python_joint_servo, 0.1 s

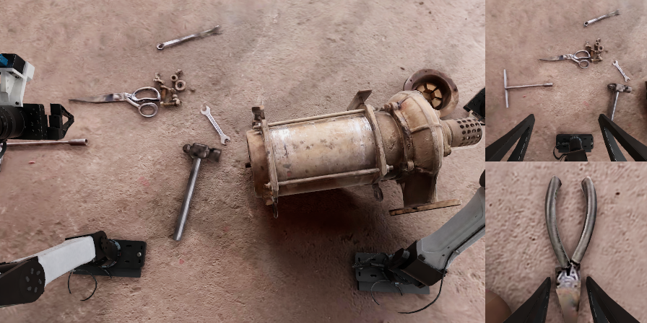R joints -29 133 102 -38 5 10, 452 -654 16, 27 -25 -93, -66 -75 1, 51. L joints 13 78 97 -84 6 12, 275 427 296, 42 0 -91, -1 -100 0, 95. Camera 56 -3 882, 24 4 -97, 5 -100 -3
right.servo_j([-0.515, 2.319, 1.783, -0.671, 0.081, 0.179])
right.gripper.move(0.051)
left.servo_j([0.227, 1.359, 1.687, -1.472, 0.101, 0.206])
left.gripper.move(0.095)

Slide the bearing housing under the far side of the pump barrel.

right.servo_j([-0.516, 2.322, 1.780, -0.679, 0.071, 0.181])
right.gripper.move(0.052)
